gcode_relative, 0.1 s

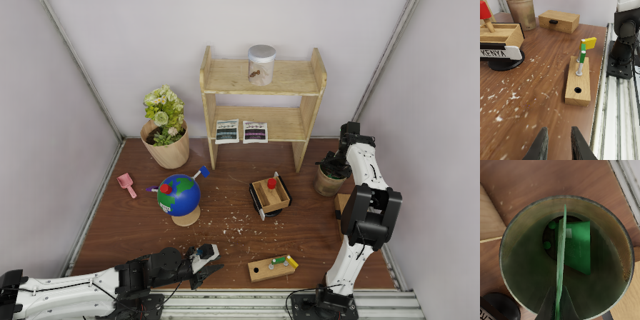R 433 -398 134, 29 -4 -96, -50 -86 -11, 2. L 101 26 120, 31 -85 -43, -94 -34 -1, 25. Camera -125 -42 883, 64 0 -77, 0 -100 0

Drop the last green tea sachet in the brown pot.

T1 G91 G1 X0.2 Y-0.1 Z1.2 A0.3 B0.1 C0.0 S0.0
T2 G91 G1 X0.0 Y0.0 Z0.0 A0.0 B0.0 C0.0 S25.6
